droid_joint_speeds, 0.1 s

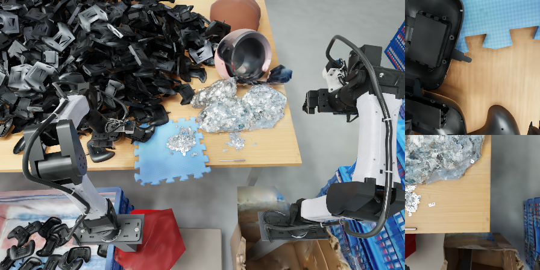R joints -13 78 98 -84 -6 -10, 278 -355 310, 46 1 -89, -1 -100 -2, 92. L joints 10 98 71 -59 13 101, 324 333 91, 11 -20 -97, -99 1 -12, 84. Camera -192 21 886, 55 -2 -84, -2 -100 1

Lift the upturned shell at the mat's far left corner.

[0.00, 0.00, 0.00, 0.00, 0.00, 0.00, 0.00, -0.24, 0.27, 0.32, -0.02, 0.04, 0.06, 0.09]
